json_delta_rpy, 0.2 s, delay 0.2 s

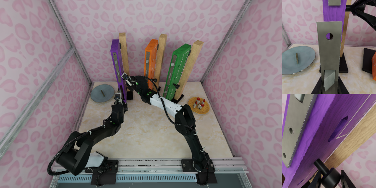R 518 150 281, 81 58 -13, 55 -66 51, 31. L 390 206 196, 98 8 -19, 8 -100 0, 20. Camera -111 59 883, 63 0 -78, -1 -100 0

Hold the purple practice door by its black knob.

{"right": {"grip": 0.00}, "left": {"position": {"x": 1.3, "y": 0.2, "z": 0.7}, "grip": 0.00}}
